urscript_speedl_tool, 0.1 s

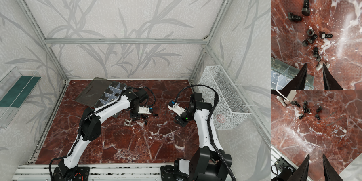R 247 734 377, -27 93 27, 72 1 70, 31. L 4 812 453, 13 99 12, 2 12 -99, 35. Camera 888, 0 77 64, 100 0 0

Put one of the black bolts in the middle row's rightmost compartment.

speedl(in_tool([0.000, 0.000, 0.000, 0.00, 0.00, 0.00]), a=5) # right
rq_move(170) # right
speedl(in_tool([-0.003, -0.002, 0.032, 0.00, 0.00, 0.00]), a=5) # left
rq_move(156) # left
